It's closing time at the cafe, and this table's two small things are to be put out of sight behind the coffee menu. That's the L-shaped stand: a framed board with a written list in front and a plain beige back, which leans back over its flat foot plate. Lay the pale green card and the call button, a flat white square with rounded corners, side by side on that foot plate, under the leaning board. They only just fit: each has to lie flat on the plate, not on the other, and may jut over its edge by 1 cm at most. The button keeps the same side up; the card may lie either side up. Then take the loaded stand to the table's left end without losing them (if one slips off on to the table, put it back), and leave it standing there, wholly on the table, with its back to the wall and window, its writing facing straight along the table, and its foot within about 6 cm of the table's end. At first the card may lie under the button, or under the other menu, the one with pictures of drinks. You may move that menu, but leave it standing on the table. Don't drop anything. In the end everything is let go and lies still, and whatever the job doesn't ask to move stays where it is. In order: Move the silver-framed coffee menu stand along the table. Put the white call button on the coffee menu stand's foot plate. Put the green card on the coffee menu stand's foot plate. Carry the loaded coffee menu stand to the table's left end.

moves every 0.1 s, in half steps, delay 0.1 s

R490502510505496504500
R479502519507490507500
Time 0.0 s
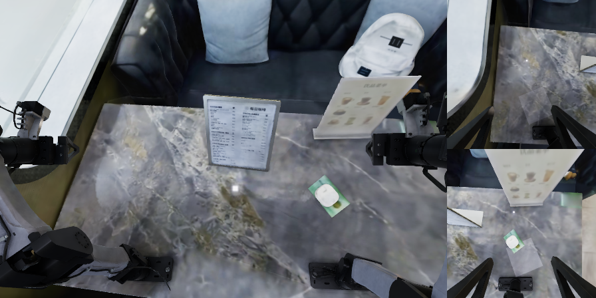C563 R592635315503588548600499496092 L384640323503589545600498497092

R456506538516480513495
R434502556525470519495
R419498569531464524493
R414484572540462526500
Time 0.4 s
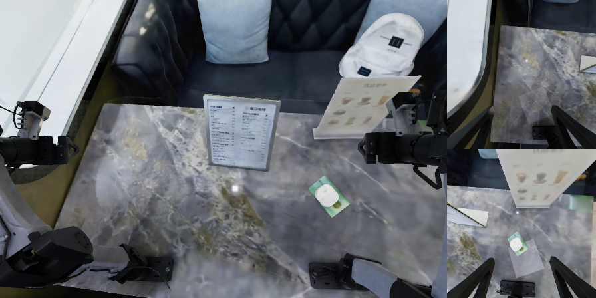C563 R588639320495587549600505502087 L384640323503589545600498497092

R435476557536470521500
R432470557536468521500
R426464558539466524500
R437468546533470519500
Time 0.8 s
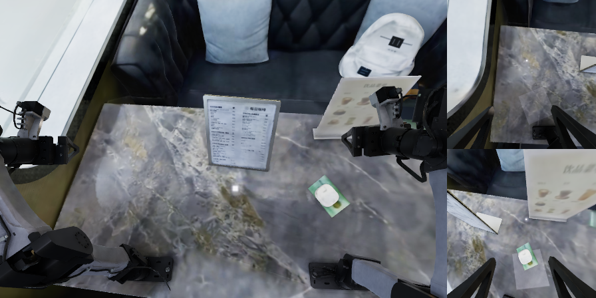C563 R579640328479579557598514516084 L384640323503589545600498497092

R431468548532468522492
R427464556534466525492
R435470547529470521495
R430472553529468524495
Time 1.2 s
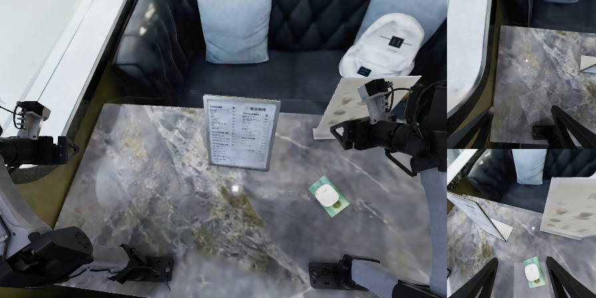C563 R571637334465569563593520530077 L384640323503589545600498497092

R425470557528466527495
R434472548526470523500
R429470552525470526494
R424464552525468529495
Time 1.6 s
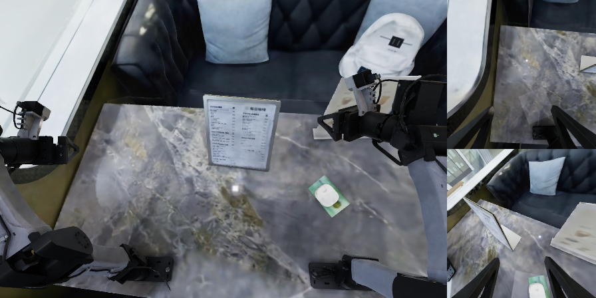C563 R562636341451559564587525543071 L384640323503589545600498497092

R431466545523470526500
R427466546522468528495
R421456547526466531495
R430456539524470527500
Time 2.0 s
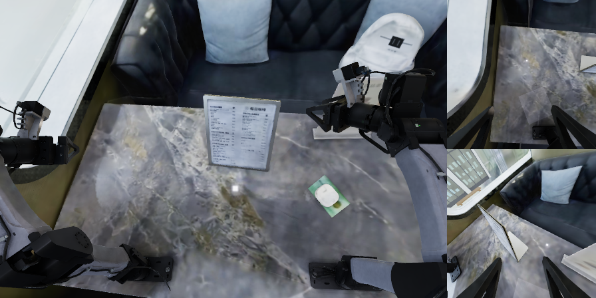C563 R554635349438549561578530555064 L384640323503589545600498497092

R424456541523466530494
R419452541526464533494
R432454532524468527500
R429454527524464527500
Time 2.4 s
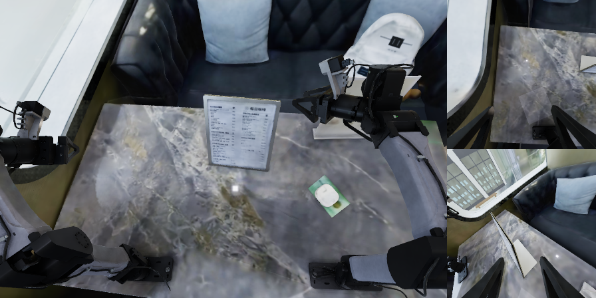C563 R544634355425537555566536566057 L384640323503589545600498497092

R425450522528460529500
R416454519529454531492
R417460514528454529492
R436460506524462525500
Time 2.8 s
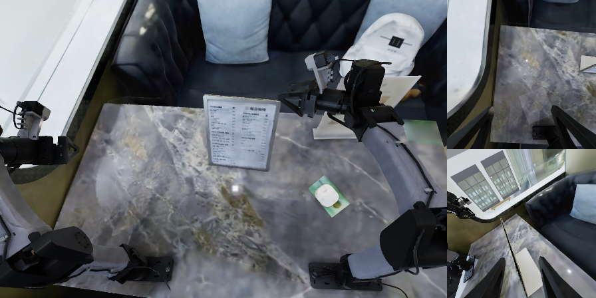C563 R534635360413524544550539577052 L384640323503589545600498497092

R448458499525466522500
R457458494524468520500
R460466491523468518500
R464476491517472515500
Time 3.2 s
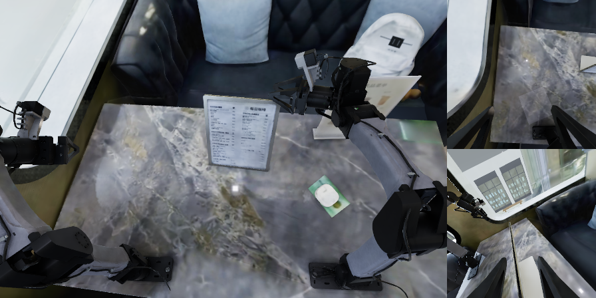C563 R527633362407513533536537586050 L384640323503589545600498497092

R469482490514476513500
R472484491512478511495
R473488489512478511495
R473494489510478510500
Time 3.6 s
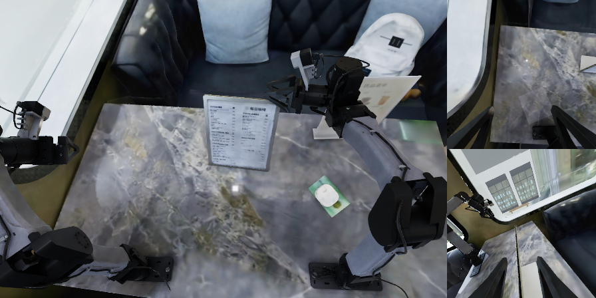C563 R523632361404507526526535590047 L384640323503589545600498497092

R476498490508480509500
R482498491506484505500
R487498492505488504500
R490498492504490502500
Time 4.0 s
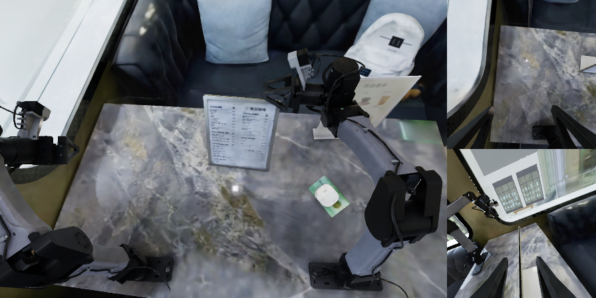C563 R521632361402503520520533592045 L384640323503589545600498497092

R491500494504492502500
R491502494501492502500
R492502496501494502500
R493500497
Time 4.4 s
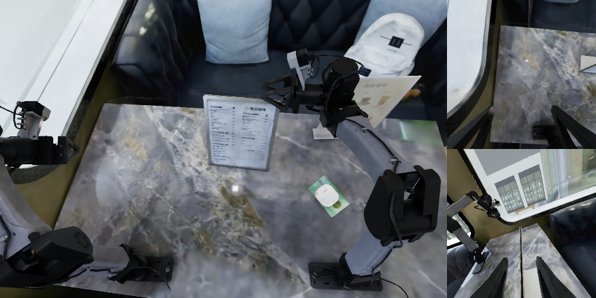C563 R520632361402502518517532593045 L384640323503589545600498497092

hold
hold
hold
hold
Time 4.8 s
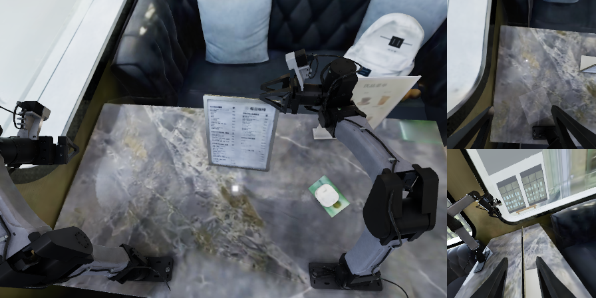C563 R519632360401501516516532593045 L384640323503589545600498497092

hold
R496516498500500500492
R491532494500498500492
R491534494
R490546492497500499489
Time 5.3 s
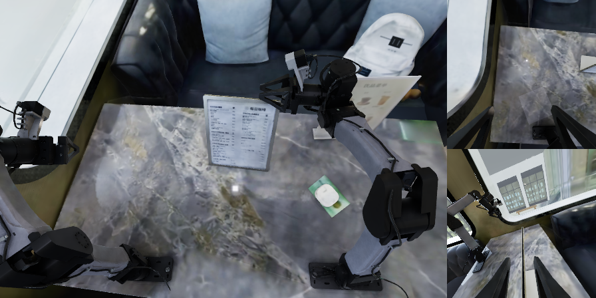C563 R519632360401501516515530594038 L384640323503589545600498497092

R490546492496500498489
R492544491497502499494
R493540493
R495534496
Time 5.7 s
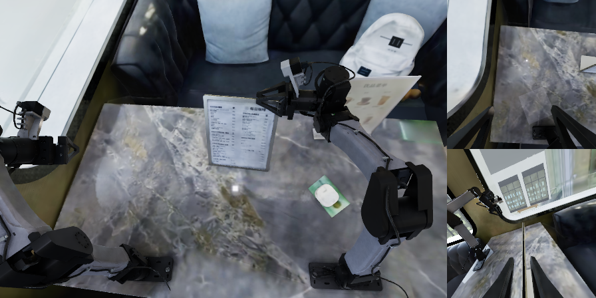C563 R517637358401501514514531594027 L384640323503589545600498497092

R491524501
R489520505
R485522506496504498500
R482522505494504499500
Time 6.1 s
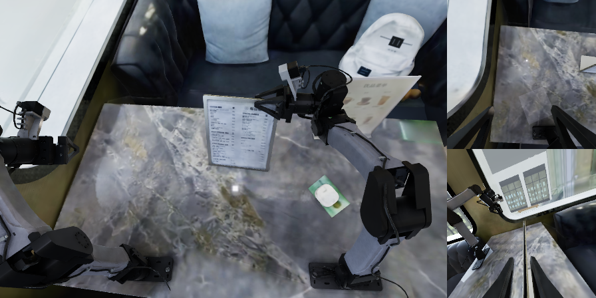C563 R516639358401501513513530595027 L384640323503589545600498497092

R482520505494504499500
R486516505496506498500
R492512506497506499500
R496510505497506499500
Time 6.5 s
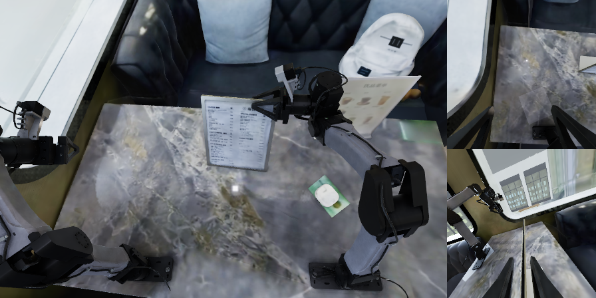C563 R514640357401501512512531594027 L384640323503589545600498497092

R497510507497506499500
R497512507497506499500
R496512505496506498500
R498512504496504498483
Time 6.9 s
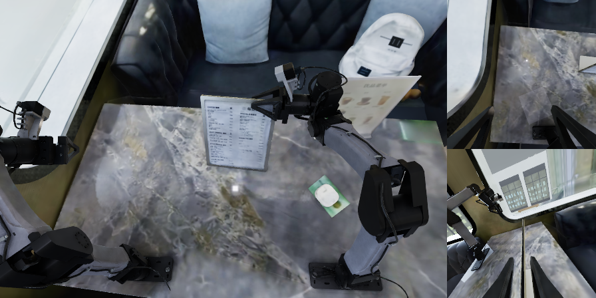C563 R514640358401501513513531594027 L384640323503589545600498497092

R498510501496504498483
R500510500496502498491
R501508497
hold
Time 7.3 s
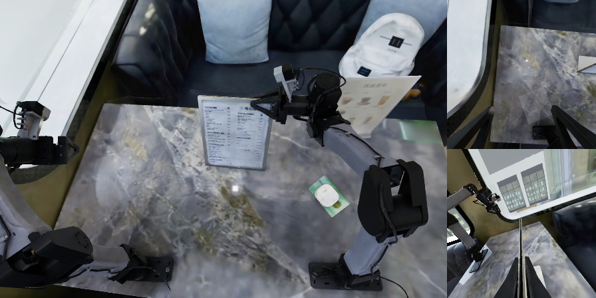C563 R513641358401501515515531594011 L384640323503589545600498497092

hold
R502500499500500500490
R502498499500500500490
R503498501498500501495
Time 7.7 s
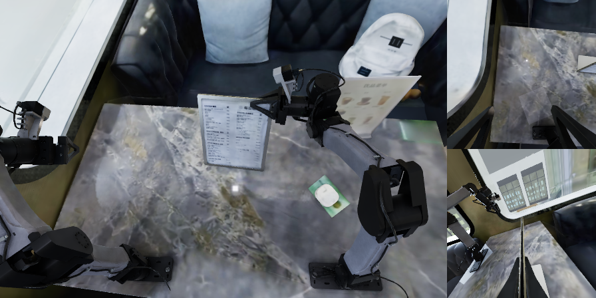C563 R513642358401502515515532594006 L384640323503589545600498497092

R503496501498500501495
R503496501498500501495
R503496501
R503496501
R503496501
R503496501
R503498501
R503498501
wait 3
R502486499501500504495
R502474499501502509495
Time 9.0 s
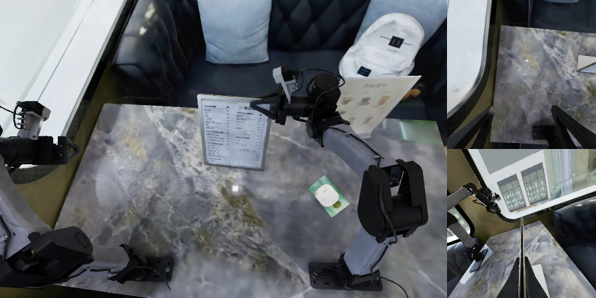C563 R513642358401502515515532594007 L384640323503589545600498497092

R500460500503502508495
R500448500503502508495
R500436500506500505495
R500424500512500504495
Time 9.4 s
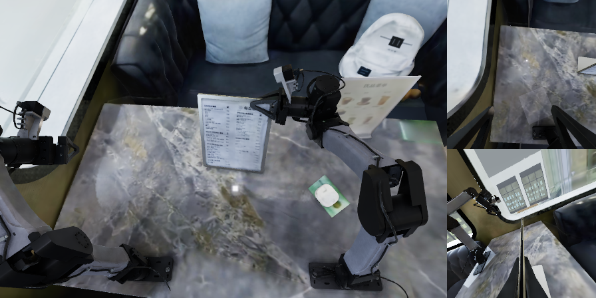C563 R513642358401500516515538591007 L384640323503589545600498497092

R500424500517500503495
R500424500518500502495
R501426497521500502495
R501426497522500504495
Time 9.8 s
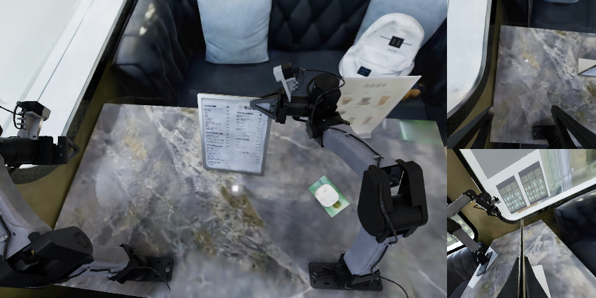C563 R513642359401501516515541590007 L384640323503589545600498497092

R501426497524500503495
R502426496524500503495
R502424479524500503495
R500430458524500503495
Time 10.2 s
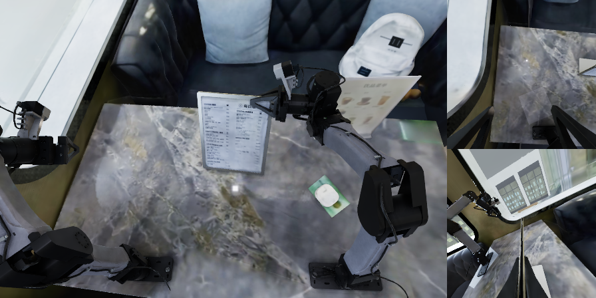C563 R513640359401502516515541590007 L384640323503589545600498497092

R500436430519502504495
R498444406517502503495
R493458402511500502495
R489468403511498502495
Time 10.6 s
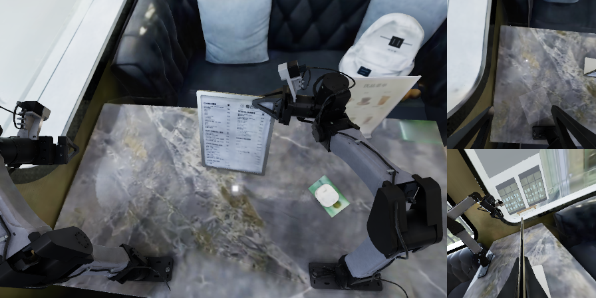C563 R514632351402500517516536592007 L384640323503589545600498497092

R491478406508500502495
R495486409506504501495
R497490407506504501495
R496492406508504502495
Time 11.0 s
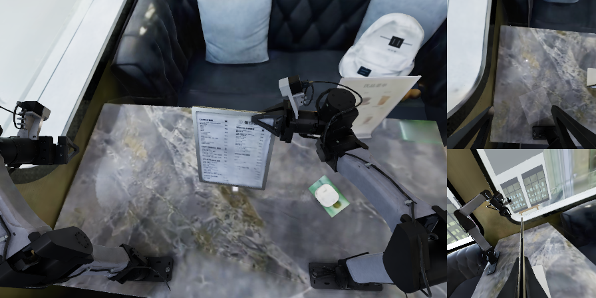C563 R512629336401500516514535592007 L384640323503589545600498497092

R495498409508504502495
R496506410506504501495
R496512413506506501495
R497516415506506501495
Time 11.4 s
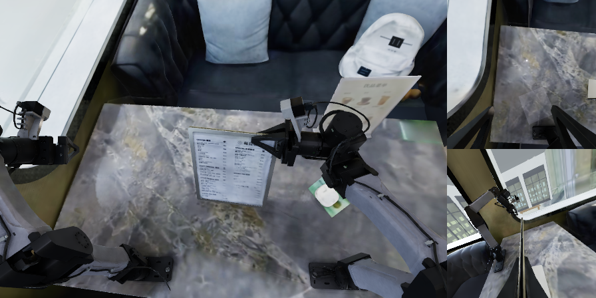C563 R511628320401499515514535593007 L384640323503589545600498497092

R496520417507506500495
R496520427507506500495
R499516450508508502495
R499524474507508500495
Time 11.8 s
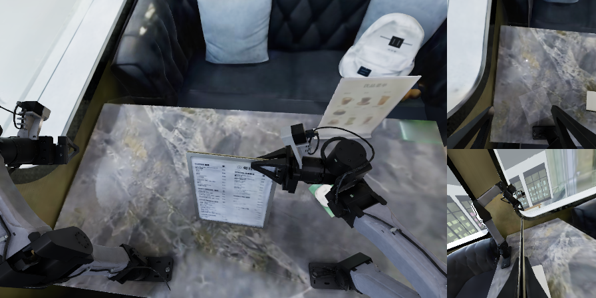C563 R510631306401500514514535593007 L384640323503589545600498497092

R502532492509508499495
R502528499510506500495
R502526499510504500495
R501520497513502501495
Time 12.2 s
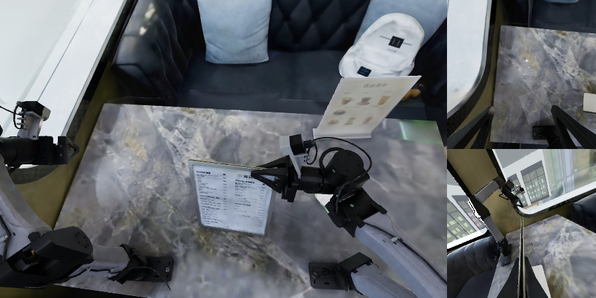C563 R511636303401503517517537591007 L384640323503589545600498497092

R501516497514500503495
R499510498515500504495
R498508497515500504495
R499506498518500505495
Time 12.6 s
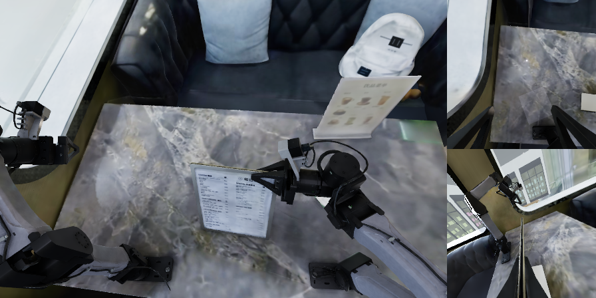C563 R511640303402505517518539590007 L384640323503589545600498497092

R497506499518498505495
R497512499517498503495
R497512499517498503495
R498512501514500503495
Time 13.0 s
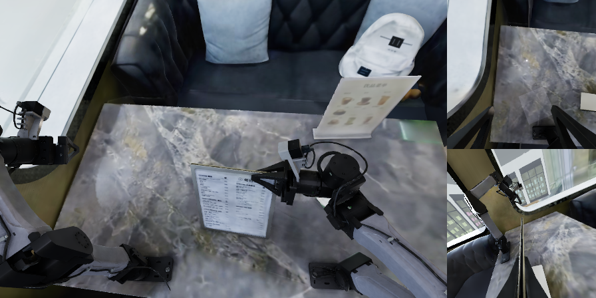C563 R511641303402504517518537591007 L384640323503589545600498497092

R498512501514500503495
R497512502512500504495
R498512501511500502495
R498510501511500502495
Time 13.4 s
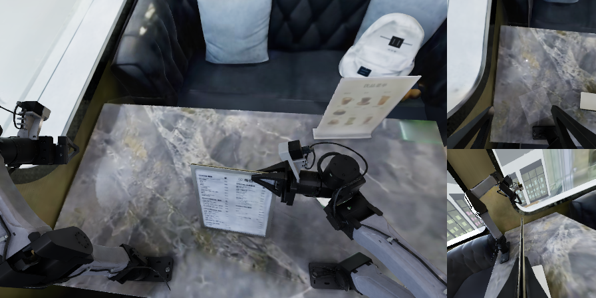C563 R511641303402504517517536592007 L384640323503589545600498497092

R497508502508500502495
R497508502507500500495
R498506501
R498504501
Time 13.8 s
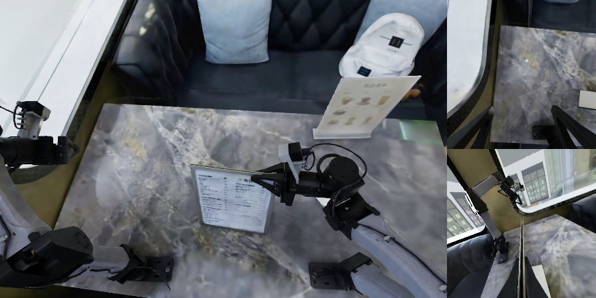C563 R511642303401502517517533593007 L384640323503589545600498497092

R500504500
R500504500
R500504500
R500504500
R500504500
R501504502
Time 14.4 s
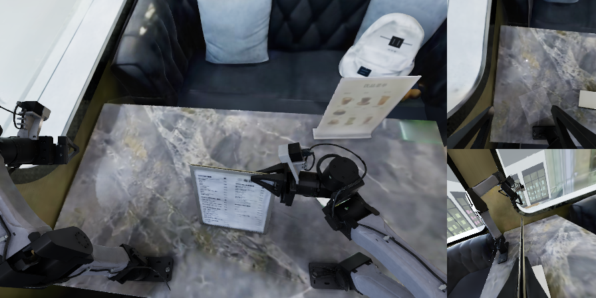C563 R511642303401502517516532593007 L384640323503589545600498497092

R501504502
R501504502
R501504502
R501504502498500501517
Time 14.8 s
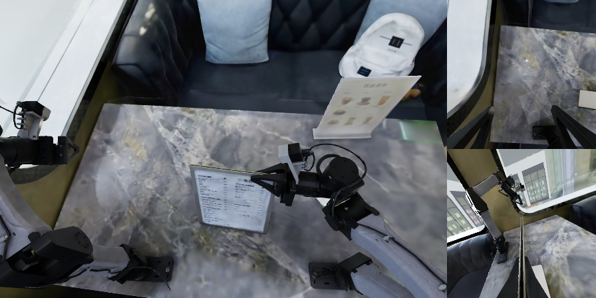C563 R511642303401502517516531594007 L384640323503589545600498497092

R501504502497500499517
R500504500497500499514
R500508500493500500500
R500508500492500498500
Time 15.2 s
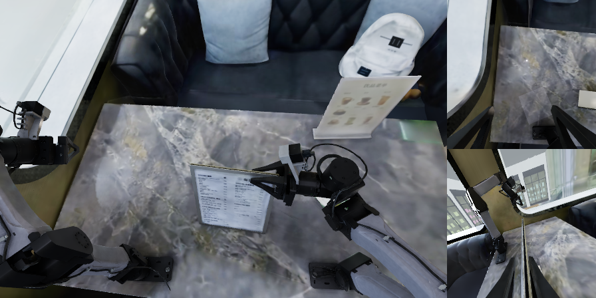C563 R511641303401501517517529594022 L384640323503589545600498497092

R500508500492498498500
R500508500492498498522
R500508500492498498522
R499508498492498498511
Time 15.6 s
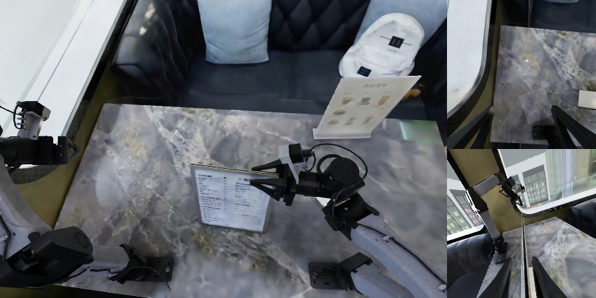C563 R511641303402501517517529594038 L384640323503589545600498497092

R499508498494498499500
R499508498494498499500
R500508500
R500502500
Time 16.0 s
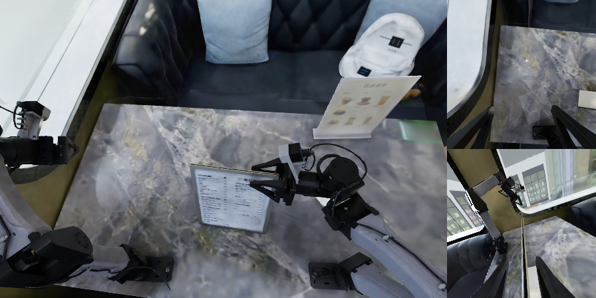C563 R510641303402501517517530594044 L384640323503589545600498497092

R502498499
R509480503
R516462506
R535428515502502499500
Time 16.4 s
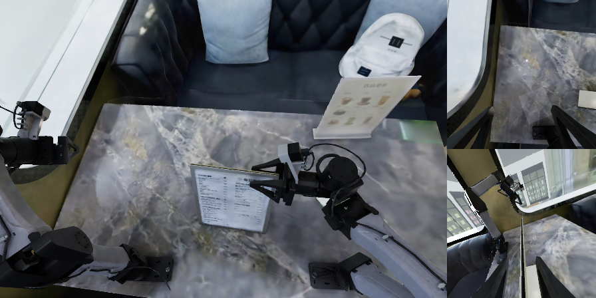C563 R511642304402503518517533593044 L384640323503589545600498497092

R548394520507502500500
R566404522511508495509
R575434516512512489509
R578468511509514484505
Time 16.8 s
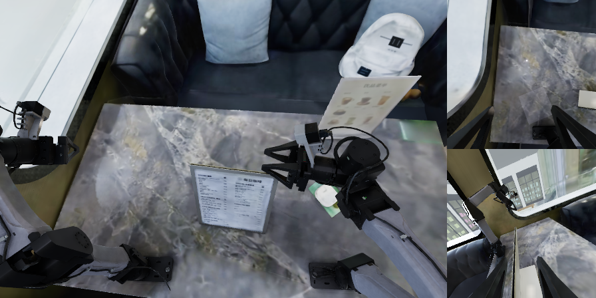C563 R520631311403503525525532591050 L384640323503589545600498497092

R554484501506508488500
R553500495507506485508
R556512493510508483508
R571516497514514481505
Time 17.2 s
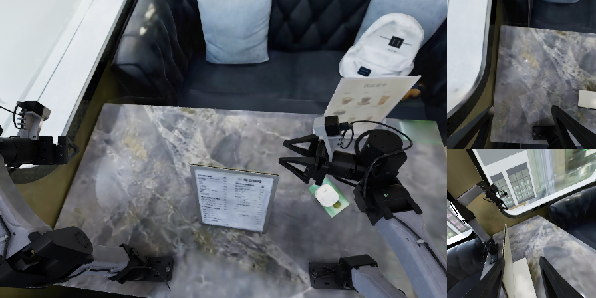C563 R530632315407511534536532588058 L384640323503589545600498497092

R552504491516508484500
R546512485516504484507
R546522485515502483506
R557534487514506481500
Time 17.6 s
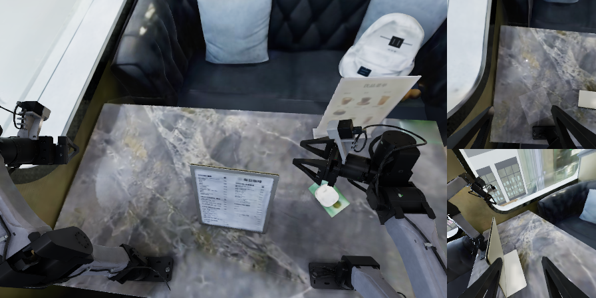C563 R541638317412519543547529584065 L384640323503589545600498497092

R540524484514502485500
R534532482513500486506
R535546481510498486506
R544562482507500485500
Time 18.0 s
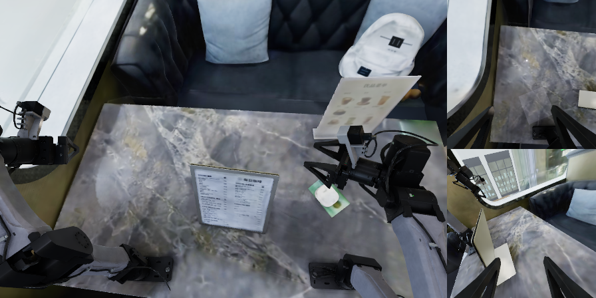C563 R550644317417524550555521581070 L384640323503589545600498497092

R531554481505498489500
R527560479505496489506
R528562478508496490506
R537570479508498490500
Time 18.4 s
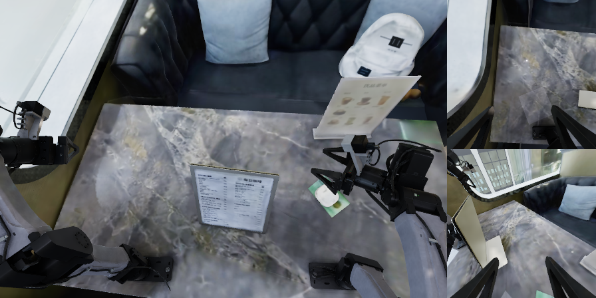C563 R557653317422530554560516578076 L384640323503589545600498497092

R524556481505496494500
R521554478507494493515
R523556477510494493515
R531568474507496493508
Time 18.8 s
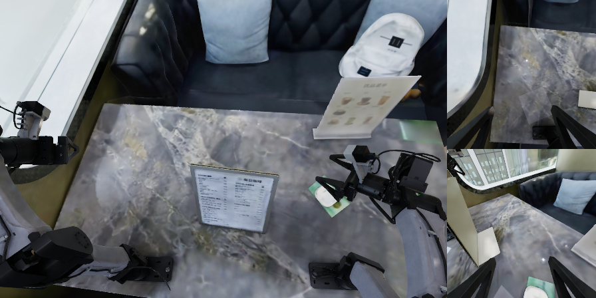C563 R564664316426535557564511576088 L384640323503589545600498497092

R517552476507496495500
R515550473509494496500
R518554473511496495500
R526568470507498495500
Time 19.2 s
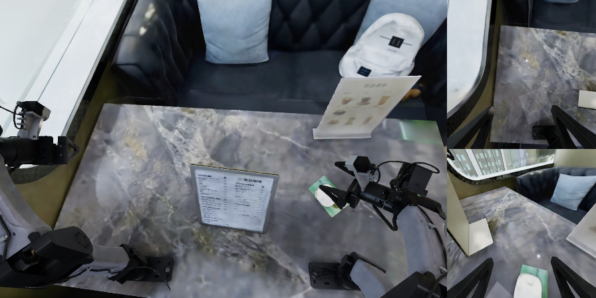C563 R570674314429539559566507575091 L384640323503589545600498497092

R515552473506496498500
R512548472508496497500
R512546472509498496500
R513550469506498498500
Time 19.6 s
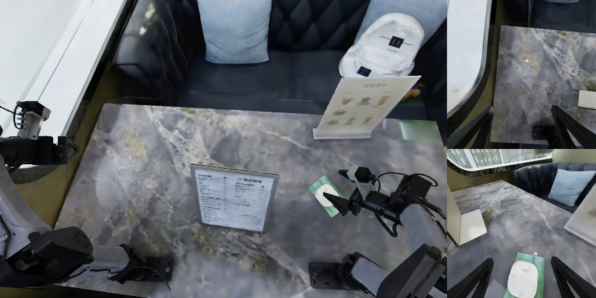C563 R575685311431540560567504574091 L384640323503589545600498497092

R511544473506498498500
R505532479508498497500
R501526480506498498500
R500520483506498498500
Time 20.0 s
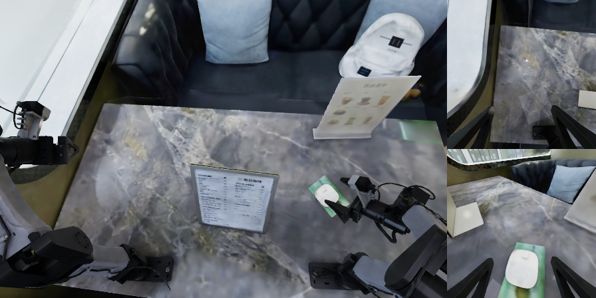C563 R578692307432541561568503573091 L384640323503589545600498497092

R503518486
R501516487
R501514487
R501514487504498499500
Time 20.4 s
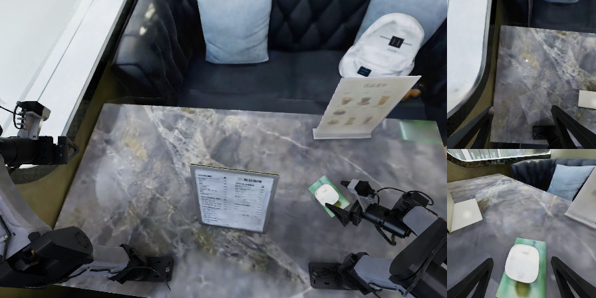C563 R579695306433541562568501573091 L384640323503589545600498497092

R499514488
R498510490
R494504492
R495500493
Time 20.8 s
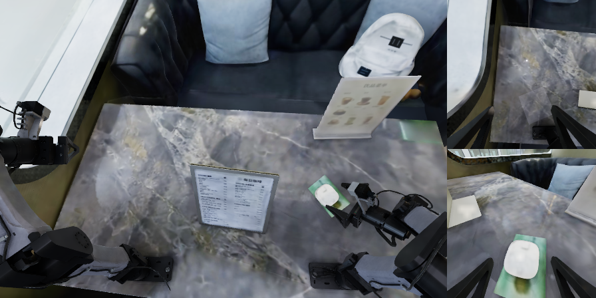C563 R580698305433541562568500573091 L384640323503589545600498497092

R494498495
R494498495
R493498493
R494498495
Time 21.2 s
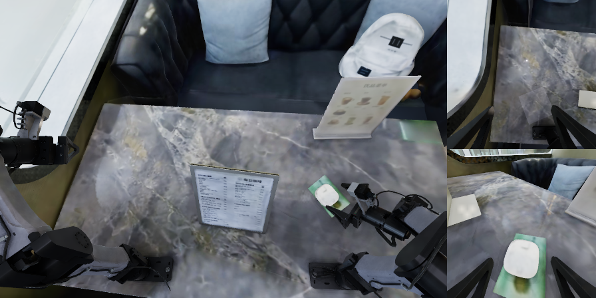C563 R580698305433541562568499574091 L384640323503589545600498497092

R494496495
R495496496
R495496496
R493496497
